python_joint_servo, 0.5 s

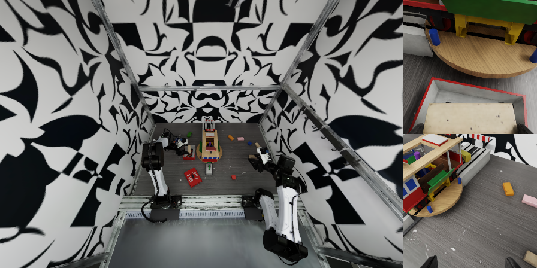R joints -22 34 41 -48 -46 -32, 214 -260 241, 75 47 -46, 53 -85 0, 54. L joints 5 116 72 -38 59 80, 379 188 80, 11 -85 -51, -99 -15 3, 74. Camera -116 79 904, 62 -1 -78, -1 -100 1
right.servo_j([-0.376, 0.585, 0.711, -0.843, -0.808, -0.551])
right.gripper.move(0.054)
left.servo_j([0.084, 2.019, 1.248, -0.661, 1.024, 1.394])
left.gripper.move(0.074)

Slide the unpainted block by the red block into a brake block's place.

right.gripper.move(0.055)
left.servo_j([-0.042, 2.137, 1.400, -0.772, 1.136, 1.523])
left.gripper.move(0.033)
